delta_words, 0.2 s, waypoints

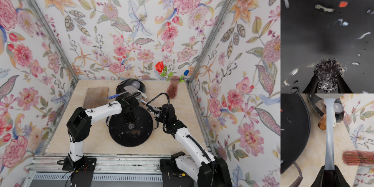R 132 716 440, -24 56 79, 46 -65 60, 20. L -64 807 376, 16 99 -6, 95 -14 26, 31. Camera 875, 1 77 64, 100 -1 0

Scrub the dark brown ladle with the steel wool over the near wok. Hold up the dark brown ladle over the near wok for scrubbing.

R left 7 up 11 away 29 tipnear 5 cw 9 tipleft 7 close 20 L right 5 down 20 away 2 tipaway 4 ccw 3 tipleft 8 close 31
